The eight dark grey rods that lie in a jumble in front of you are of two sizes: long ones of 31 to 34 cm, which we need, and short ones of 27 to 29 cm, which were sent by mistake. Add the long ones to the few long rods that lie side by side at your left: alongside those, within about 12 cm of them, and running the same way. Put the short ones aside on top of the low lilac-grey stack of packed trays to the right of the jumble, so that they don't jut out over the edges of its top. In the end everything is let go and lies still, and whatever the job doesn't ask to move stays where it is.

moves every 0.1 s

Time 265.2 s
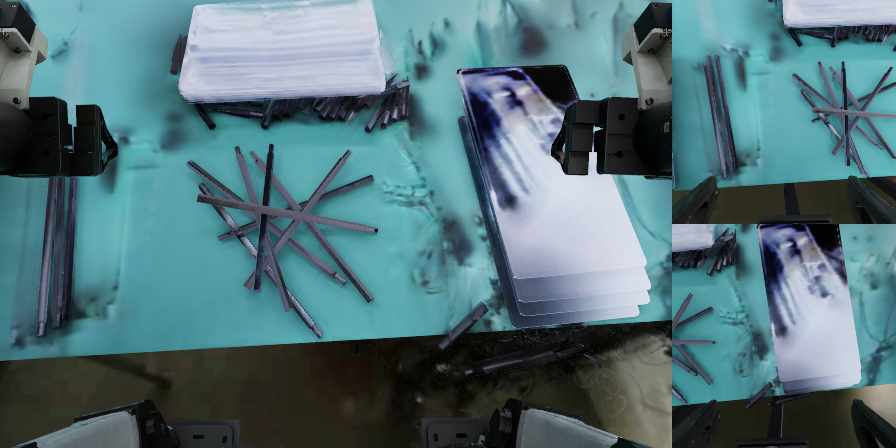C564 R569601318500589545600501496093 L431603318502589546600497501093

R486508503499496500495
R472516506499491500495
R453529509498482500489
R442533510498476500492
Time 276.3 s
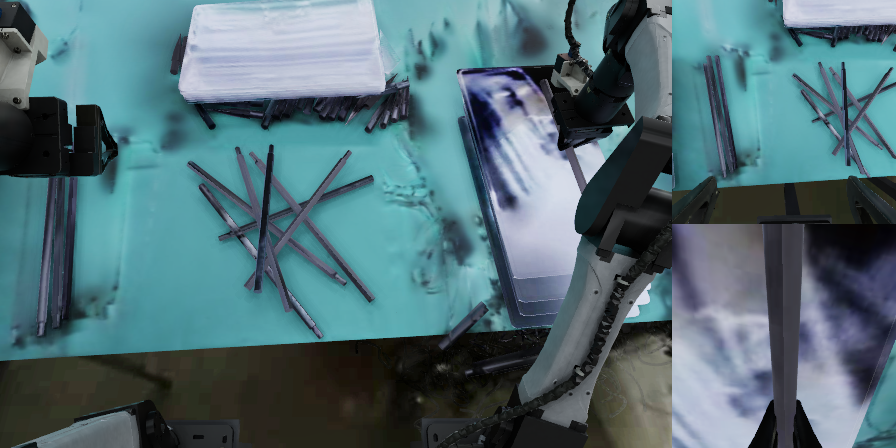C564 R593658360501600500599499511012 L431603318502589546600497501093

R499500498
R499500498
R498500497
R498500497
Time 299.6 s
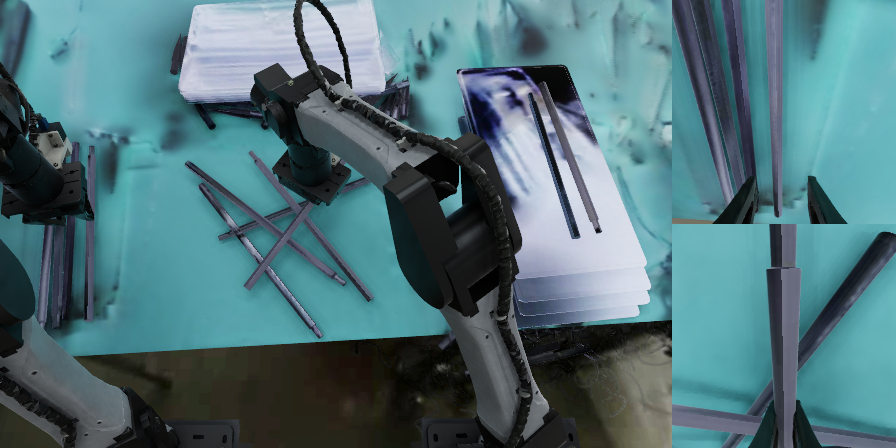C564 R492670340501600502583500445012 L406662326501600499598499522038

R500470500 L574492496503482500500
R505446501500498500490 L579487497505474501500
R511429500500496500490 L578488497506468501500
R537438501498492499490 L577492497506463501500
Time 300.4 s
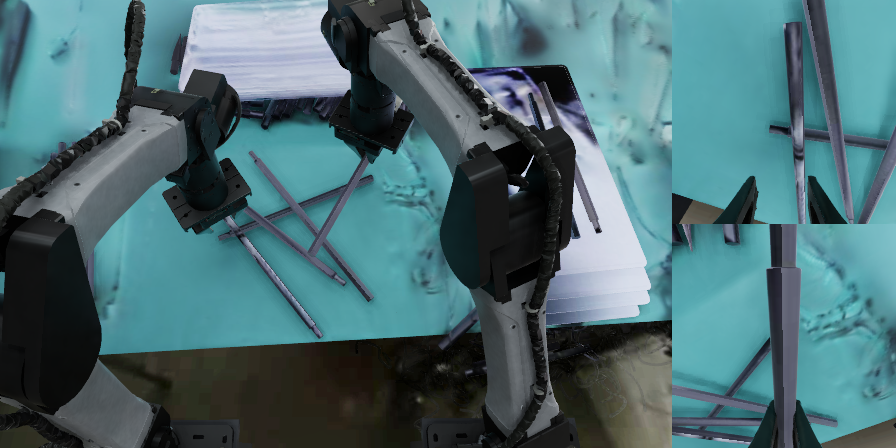C564 R516651349502600500589498455012 L461660325499600503580499560038

R575480509500473502490 L559499499503467502500
R572482511501471503490 L543505499501473502500
R572483511501470503490 L531507499500478502500
R572483512501470503490 L517505499500484502500
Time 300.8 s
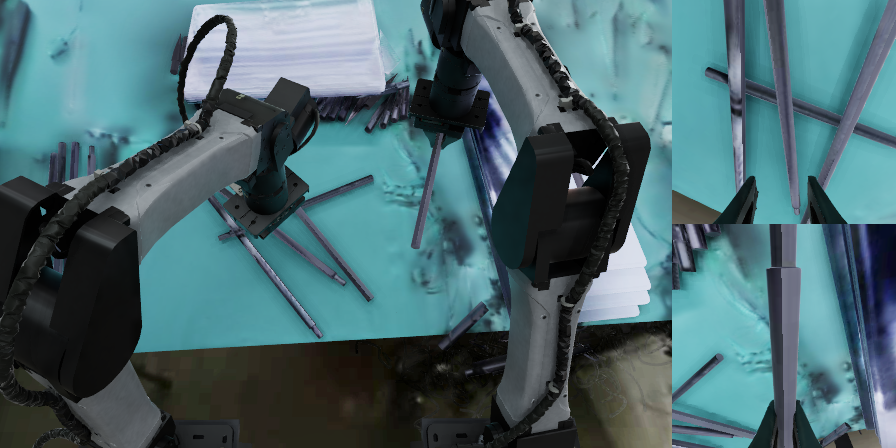C564 R542649355502600499597498476012 L478662324498600504567499574038

R571483515501471503490 L511503501501489502500
R570490515505472500490 L505501502501493502500
R570498513508474499490 L502500502501495502500
R560508509506478499490 L500499502501497502500
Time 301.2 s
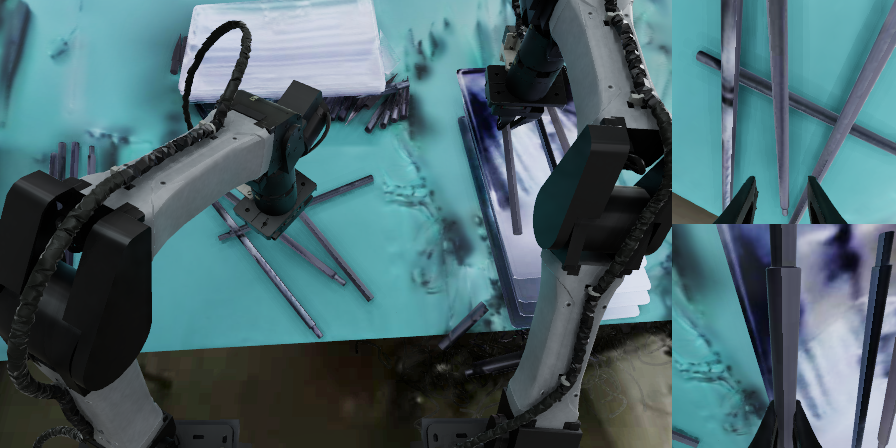C564 R567647360502600503600498497012 L480662324497600503562499578038

R551512514505481499490 L498499502501497502500
R530517513499486501490 L498499502501498502500
R514525511493490503490 L498499501
R501524506493493504490
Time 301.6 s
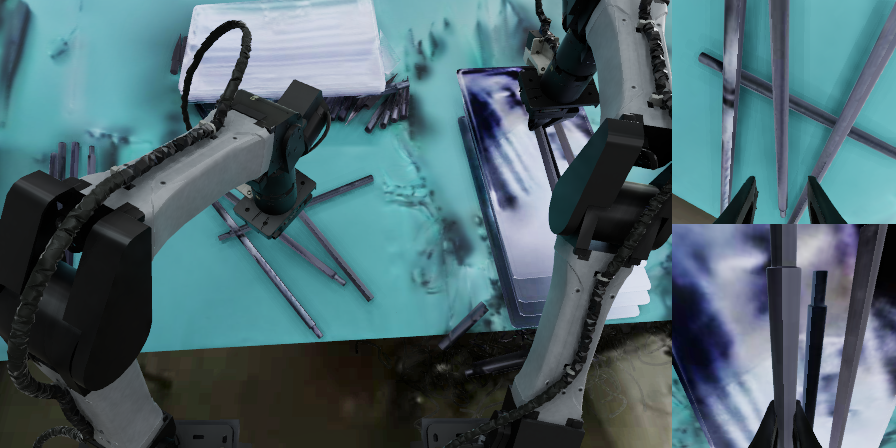C564 R580654365503600503600497508012 L480662325496600504561499579038

R496519497494496504490
R495510493497498503490
R495506496
R496502498
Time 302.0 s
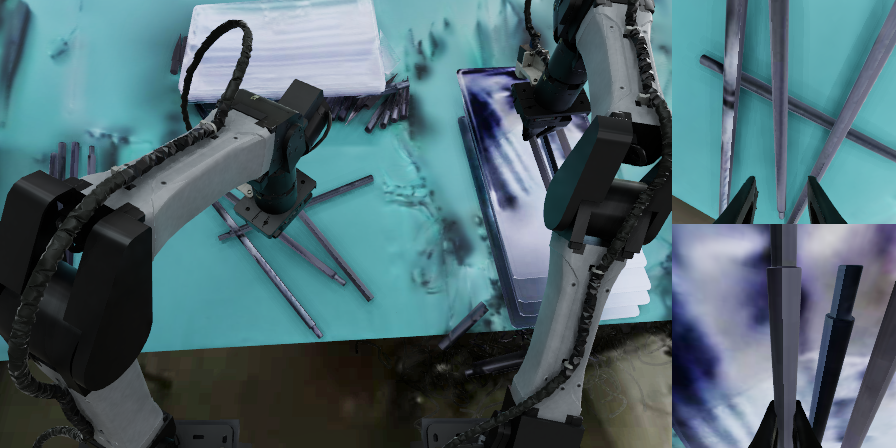C564 R580659364502600498599498510012 L479662325495600505560499580038

R496501498
R496500498
R496500498
R496500498
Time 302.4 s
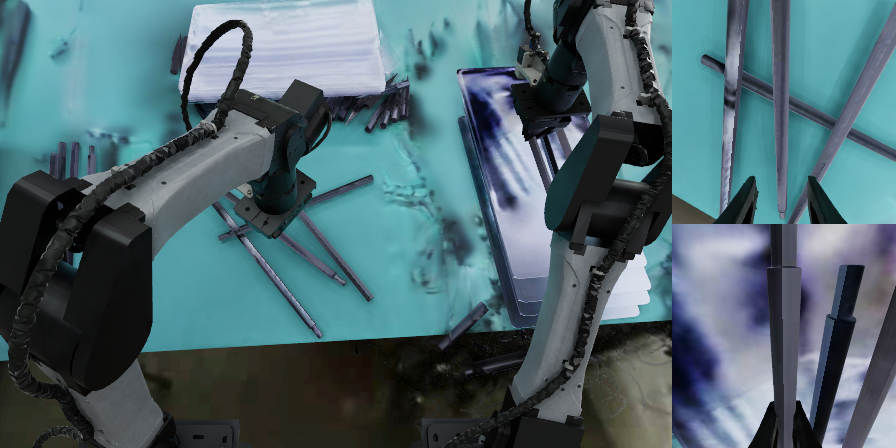C564 R580659364502600499599498510012 L479662325495600505560499580038

R496500498
R496500498
R496499498
R496499498500500502514 L499510501
R496499498500500502509 L498520502
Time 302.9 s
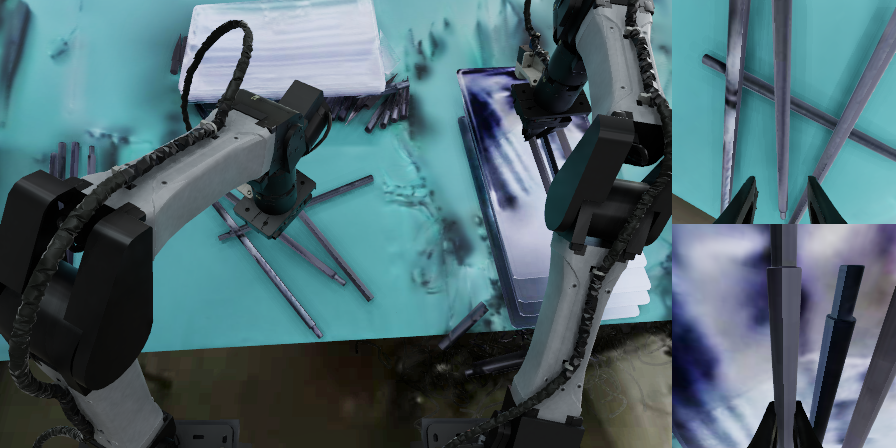C564 R580659364502600499599498510017 L479663325495600504560500580038

R496499498500500502507 L498527502500500501500
R496502498 L497530502
R497482498504500501505 L498525503
R497463498509500500505 L498520505
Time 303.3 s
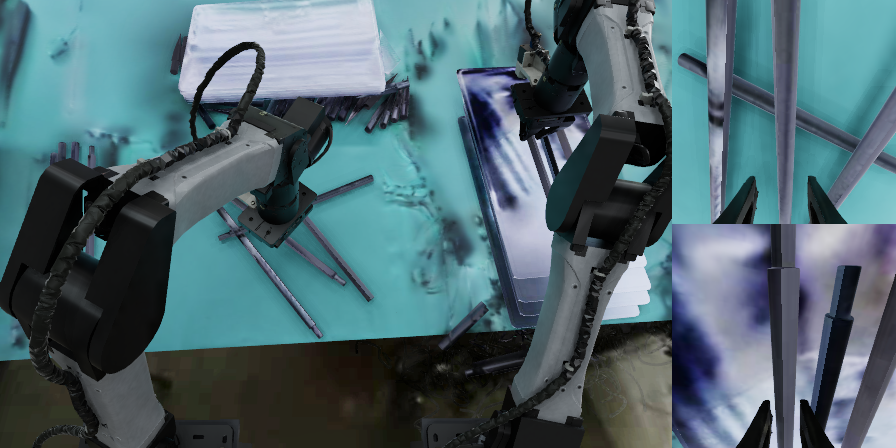C564 R579658364502600500599498510023 L479670325494600502560502580038

R497450499513500499516 L498516504
R497440502516500498513 L498514503
R499449506515500498507 L498511502
R499464506511500499500 L498508501
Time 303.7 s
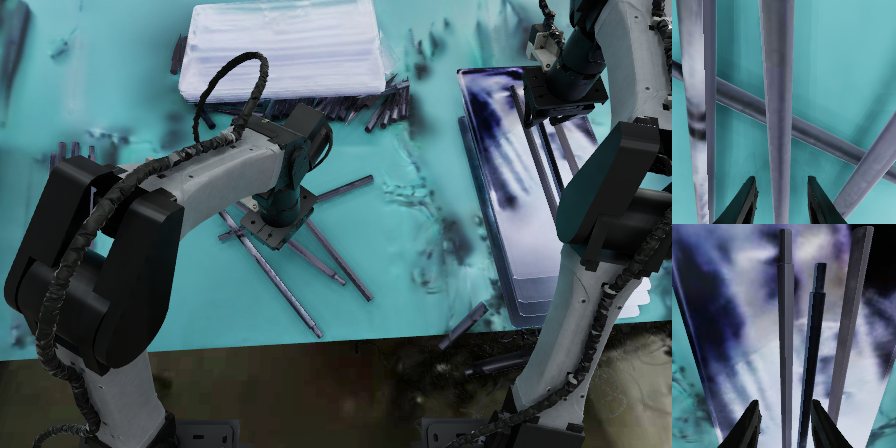C564 R579647363503600508599496510037 L479673325494600504560500580038

R499481505507500500500 L498506501
R499488504505500500500 L497505500
R499488504505500500500 L497505499
R499487504505500500500 L497505499
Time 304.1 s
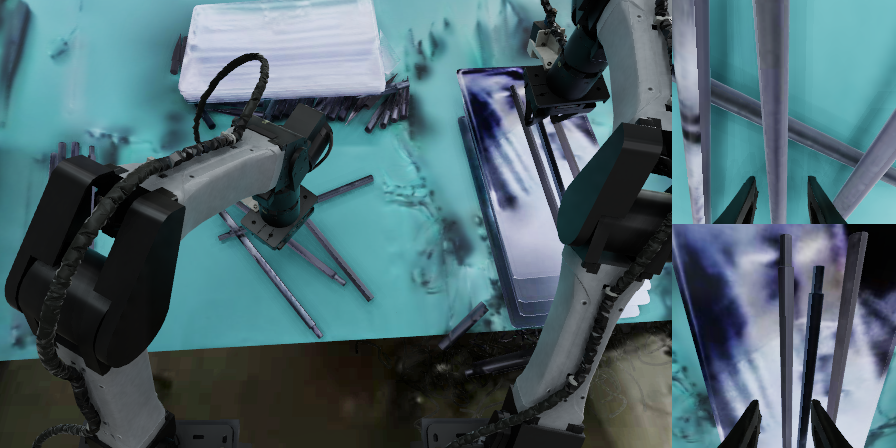C564 R579646363503600509599496510037 L479674326494600504560500580038

R500486504505500500500 L497504499
R500487503504500500500 L498502500
R500489503503500500500 L498501501
R500493502
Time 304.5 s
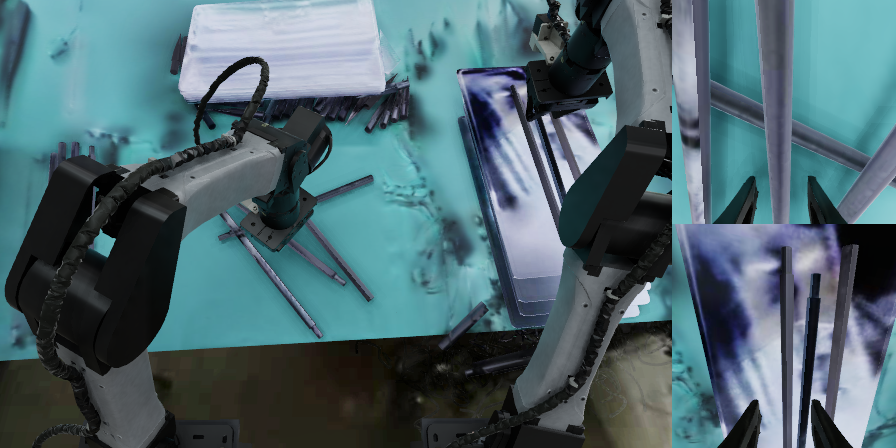C564 R578644364503599513599496510037 L479674325494600504561500579038

R500496502
hold
hold
hold
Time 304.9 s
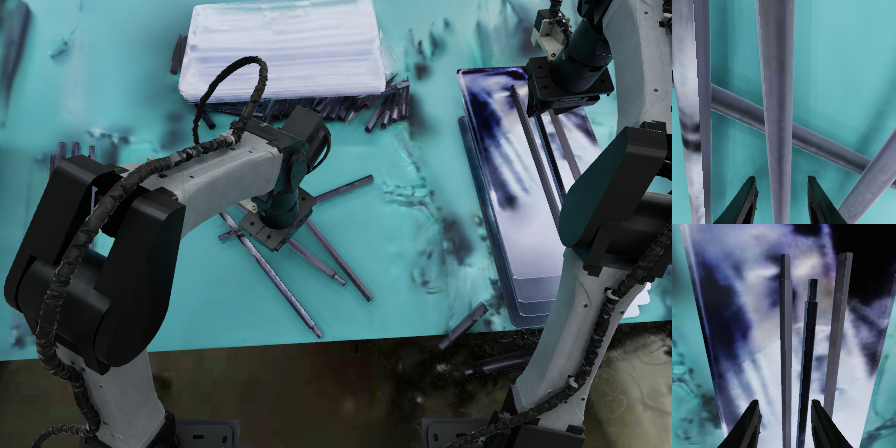C564 R579643364503599514599496510037 L479674326494600504561500579038

hold
hold
hold
L500500499500500500462
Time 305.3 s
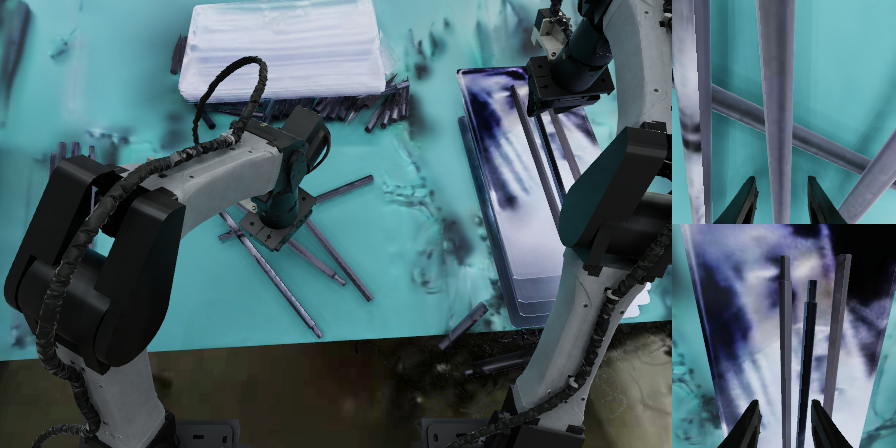C564 R579642364503599514599496510037 L479674326494600504561500579027

L500500499500500500462
L500500499500500500484
L500500500501500500490
L500500500501500500490
L500500500500500500490
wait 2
L500485499
L500470499
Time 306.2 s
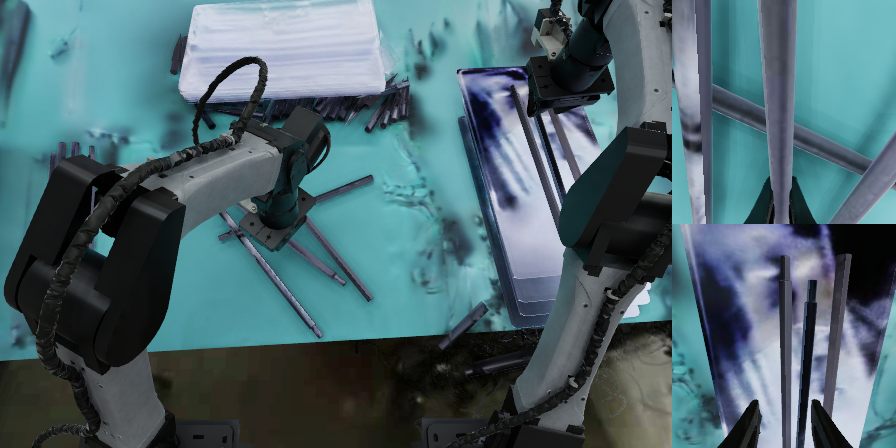C564 R579642364503599514599496510037 L479674325494600504561501579012

L480458499500505500490
L462448501501510499490
L440455503502517497490
L428470501500523497490
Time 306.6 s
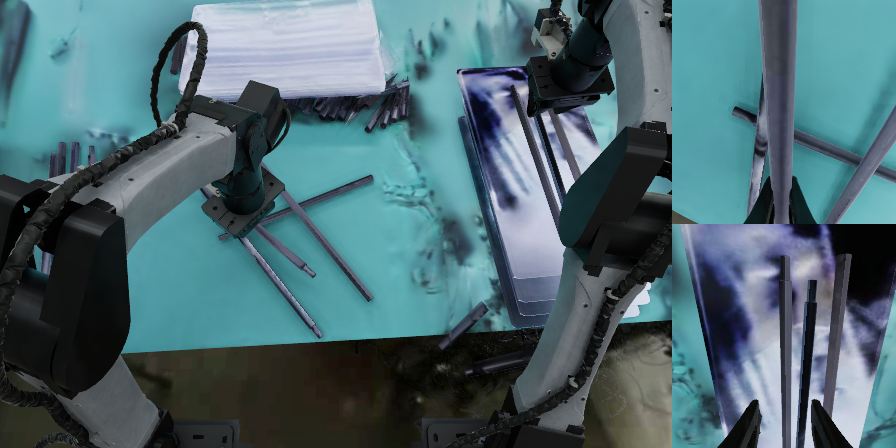C564 R579642364503599514599496510037 L464664326494600506565499576012

L425487495497530498490
L429495493495536498490
L433494495496539496490
L433491499499540495490
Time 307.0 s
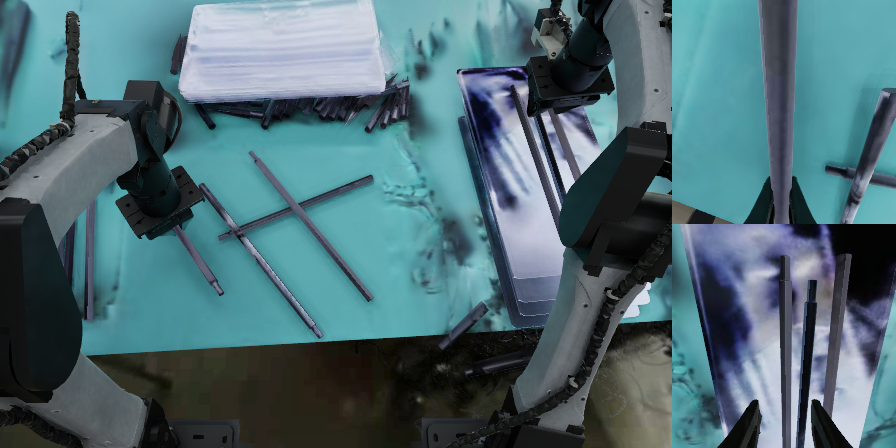C564 R579642364503599514599496510037 L437664323496600499581504558012

L433489501500539495490
L432490502500537496490
L443499506501533497490
L452510509501528497490
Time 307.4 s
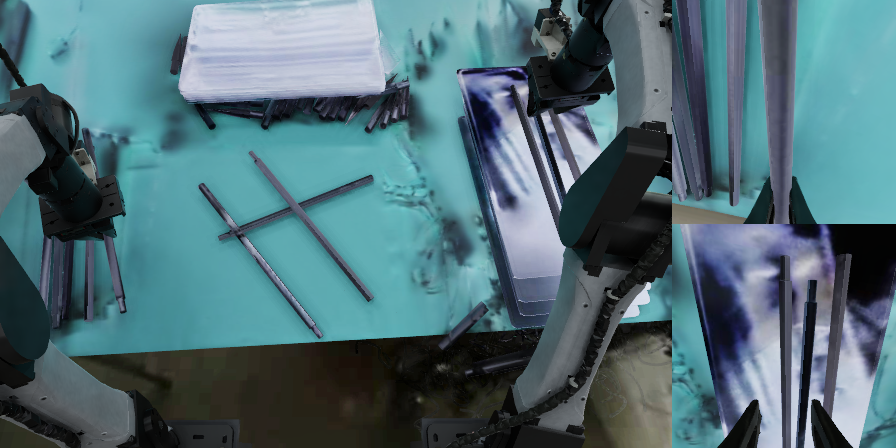C564 R579642364503599514599496510037 L413665320498600497594503535012

L474520509501521497490
L487522512503514497490
L496517515506509498490
L500516513506505498490
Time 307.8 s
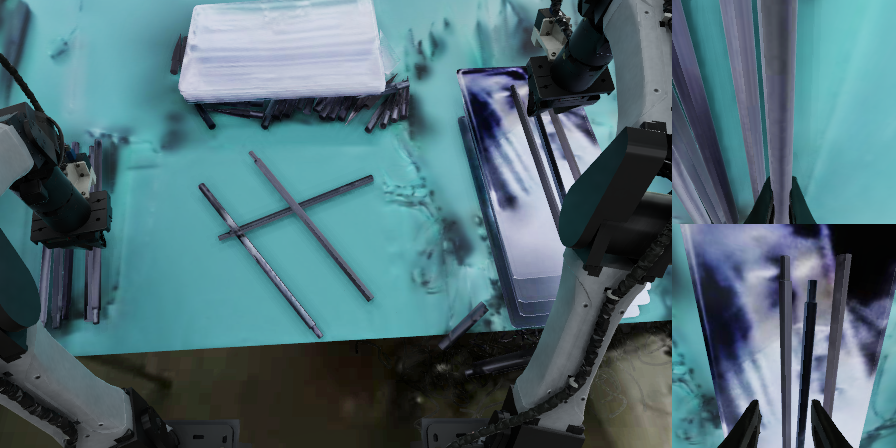C564 R579642364503599514599496510037 L408672320499600495598502521012

L501513511505503498490
L501511512504501498490
L501506511504501498490
L502502510504500498490
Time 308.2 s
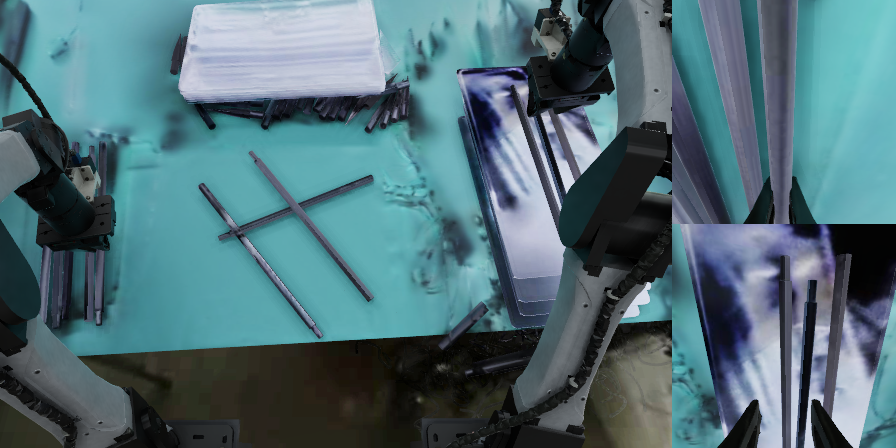C564 R579642364503599514599496510037 L408675320498600496598502520012

L503501508503500498490
L503501507503500497490
L503501507503500497490
L503501507503500497490
L503501507503500497490
L503501506502500498490
L503501506
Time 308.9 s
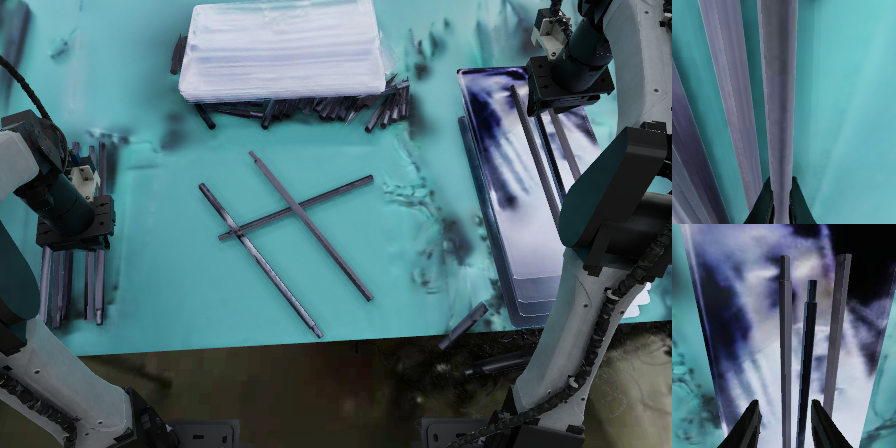C564 R579642364503599514599496510037 L408675320499600496598502520012

L503500506
L503500506502500498514
L502501506502500498510
L502501505502500498508
L501500503
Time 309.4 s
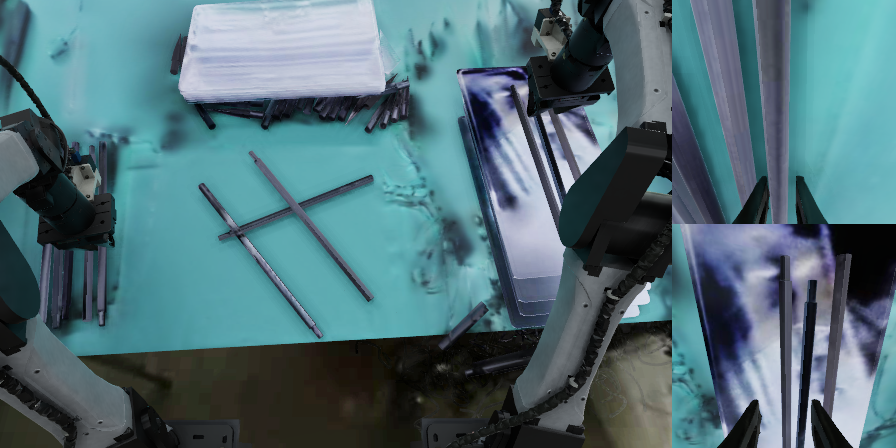C564 R579642364503599514599496510037 L408675321500600498598500520021

L501500502
L501500502
L501500502
L501500502
L500483501
L500466501
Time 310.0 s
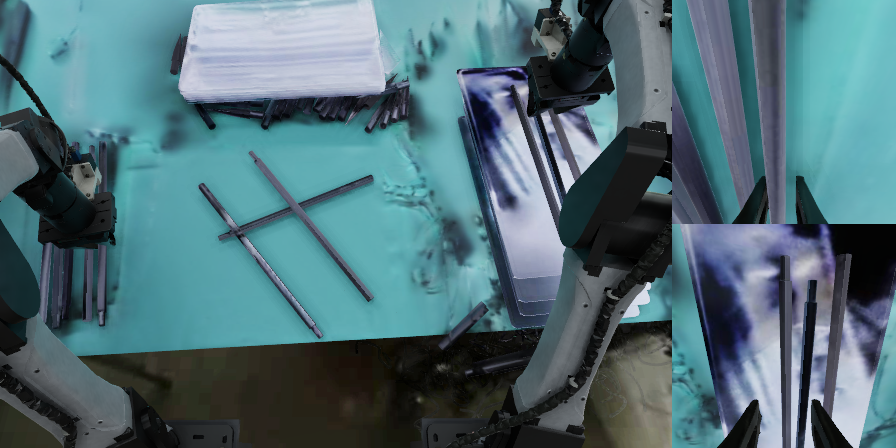C564 R579642364503599514599496510037 L409675323502600499598499520021

L517451502501497501500
L536442499500494502500
L561451494500490502506
L575461494501486502506
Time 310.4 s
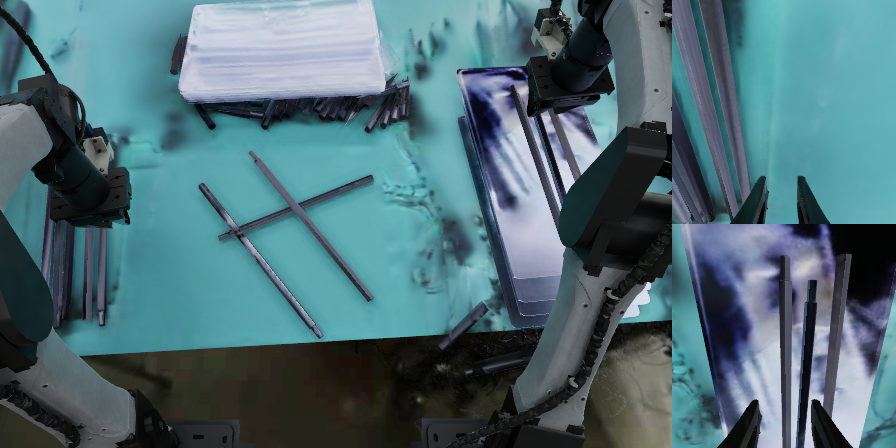C564 R579642364503599514599496510037 L421663327501600502598498521025

L579474492500481501507
L577482490500476501500
L575485490500473502505
L573484492501472503500
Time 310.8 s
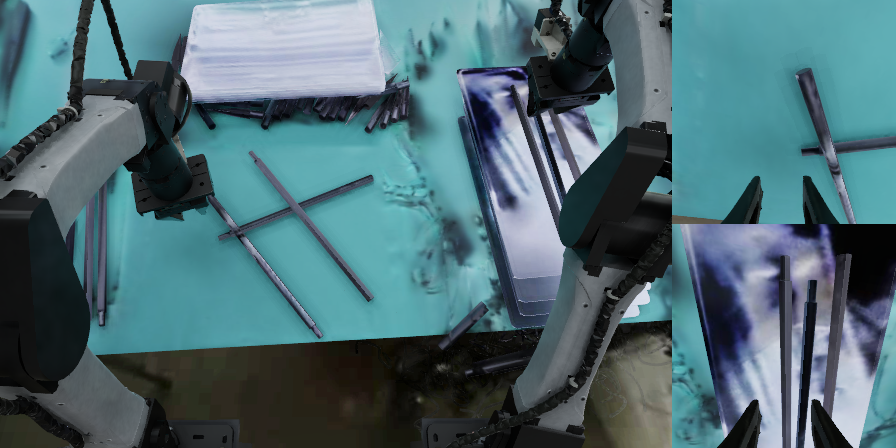C564 R579642364503599514599496510037 L450660328502600502595497532032

L571481495502472503506
L569480500503472503500
L566489502502474504506
L563496500500475506500
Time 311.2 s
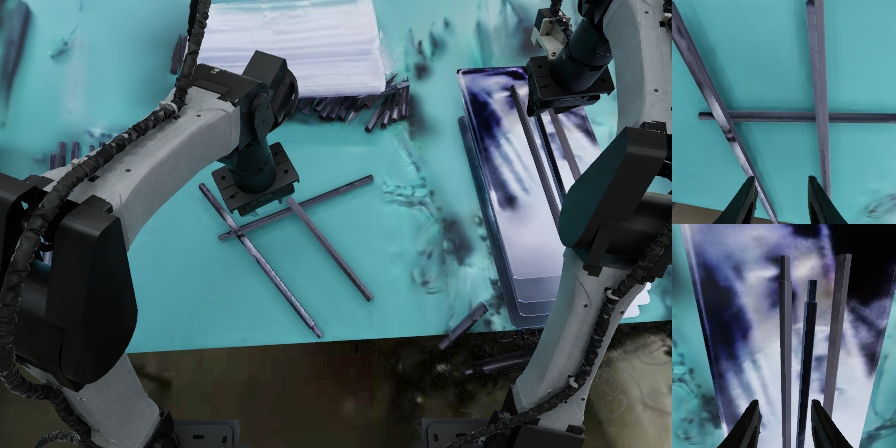C564 R579642364503599514599496510037 L478657330504600505588494548039

L548508499500479507500
L534516499500482507500
L510521499501486506500
L496523505503489506500
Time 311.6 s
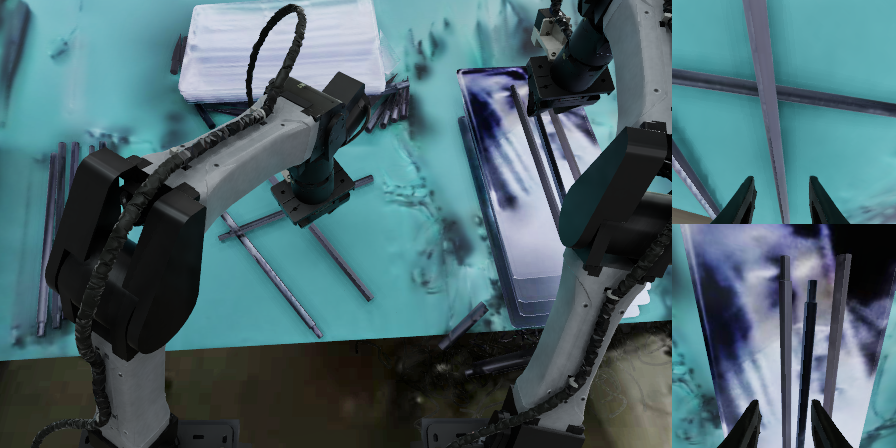C564 R579642364503599514599496510037 L493665329502600501582498557040

L489519507505492505500
L488519505504495505500
L488517505503496505500
L488514505503497505500
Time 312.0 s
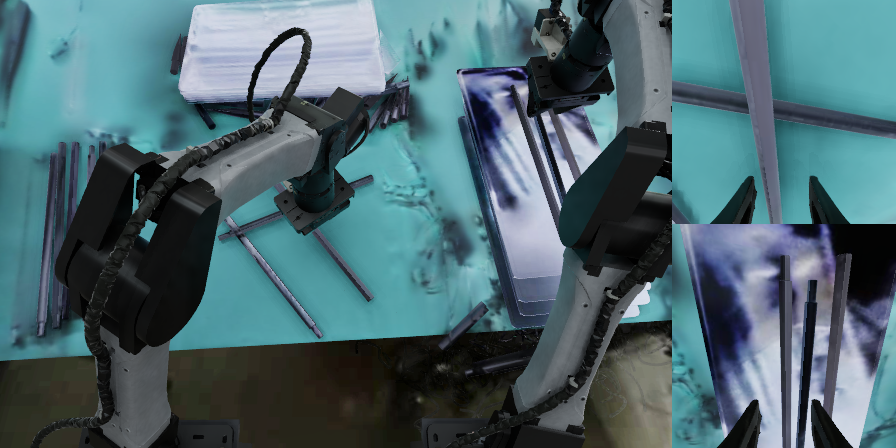C564 R579643364503599514599496510037 L494672330502600502580497560040

L487510505503497505500
L486507503503497506500
L486503503502497506500
L486501502502497506500
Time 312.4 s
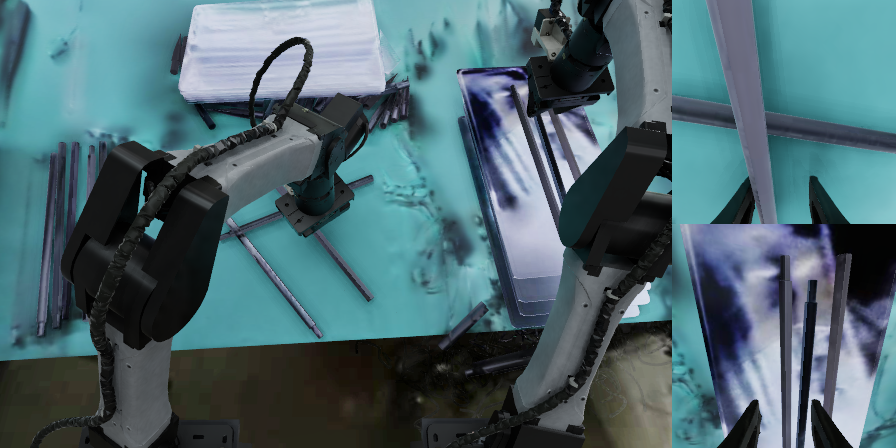C564 R579643364503599514599496510037 L494674331502600503580496560040

L486499501502497506500
L486498501502497506500
L485498500501497506500
L485498499501497507500
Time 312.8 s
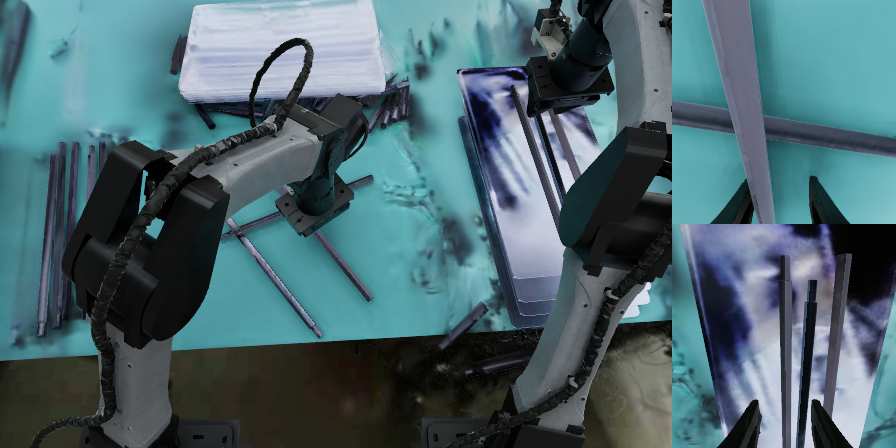C564 R579643364503599514599496510037 L493675331501600504580496560040

L486498499501497506500
L490497498500498504500
L494497498
L497496499
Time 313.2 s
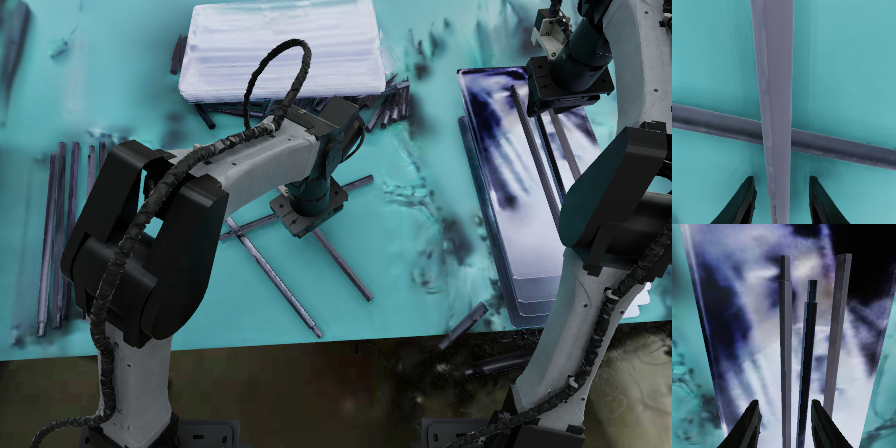C564 R579643364503599514599496510037 L490675331496600504578500562040

L500496500
L501496500
L502496500
L502496501
L502496501
L502496501
L502496501
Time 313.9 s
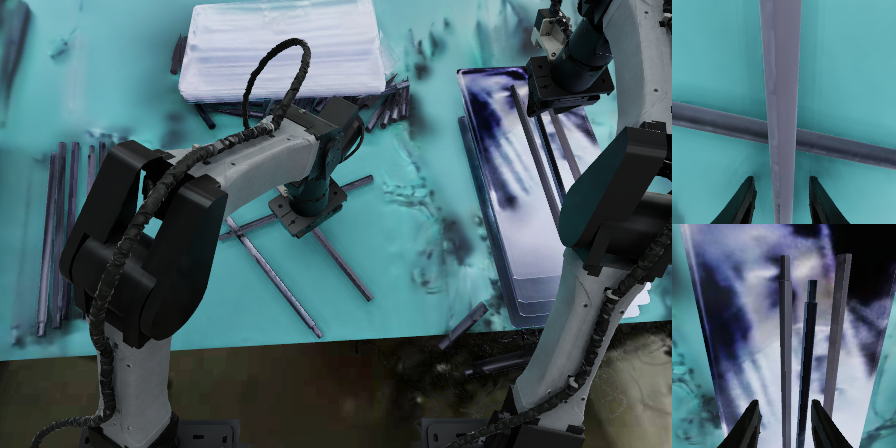C564 R579643364503599514599496510037 L490675330496600504578501562040

L502497501
L501499500
hold
hold
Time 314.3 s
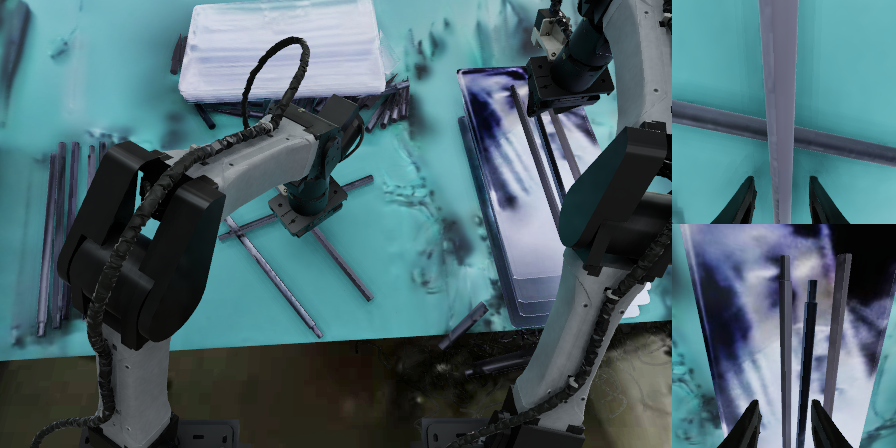C564 R579643364503599514599496510037 L490674331496600504578500562040

L501500500500500500460
L501500500500500500460
L501500500500500500482
L501500500500500500490
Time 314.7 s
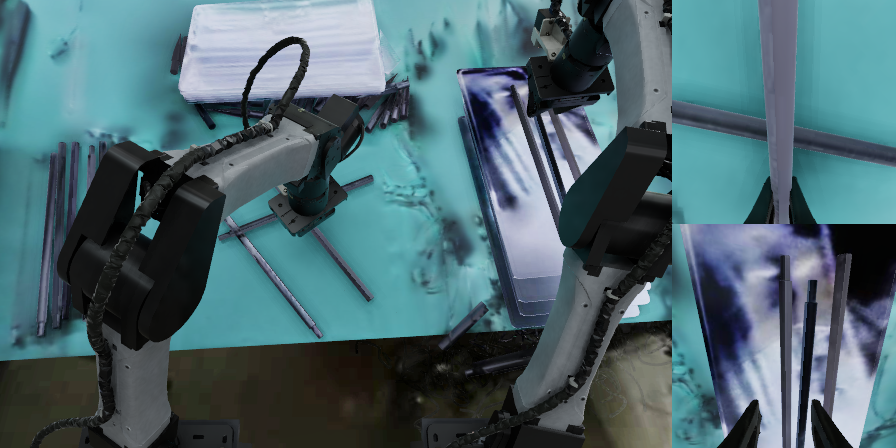C564 R579643364503599514599496510037 L490674331496600504578500562012

L501500500500500500490
L501500500500500500489
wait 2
L500484500
L500468500
L478458502500504499490
L457454504501507499490
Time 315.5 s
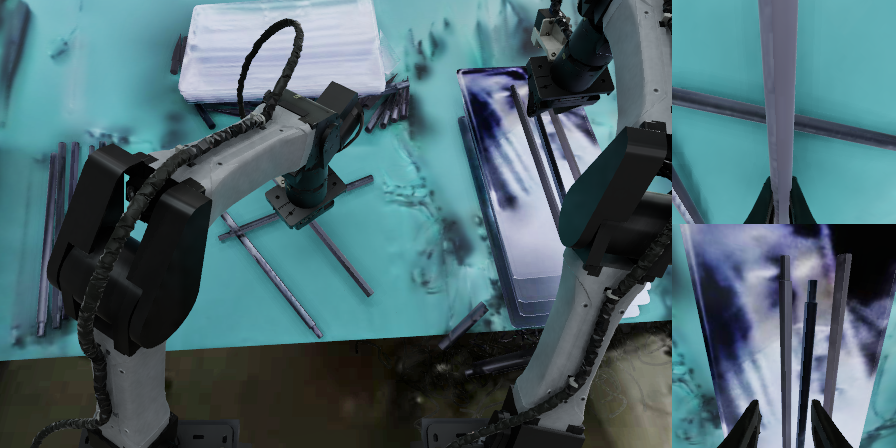C564 R579643364503599514599496510037 L488666331497600505579499562012

L430470503499512500490
L417489500497516501490
L415505496494521502490
L419510497494526501490
